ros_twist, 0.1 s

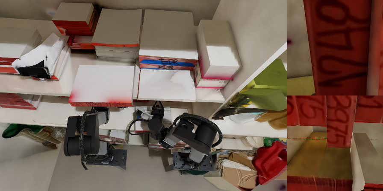R 282 -34 115, 99 -6 -10, 10 2 99, 58. L 385 216 151, 95 -25 -20, -19 5 -98, 41. Camera -96 39 887, 48 1 -87, 5 -100 1

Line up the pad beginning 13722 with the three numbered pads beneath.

right_twist: {linear: {x: 0.000, y: 0.000, z: 0.000}, angular: {x: 0.00, y: 0.00, z: 0.00}}
right_gripper: {position: 0.058}
left_twist: {linear: {x: 0.003, y: 0.004, z: 0.051}, angular: {x: -0.02, y: 0.04, z: 0.00}}
left_gripper: {position: 0.000}
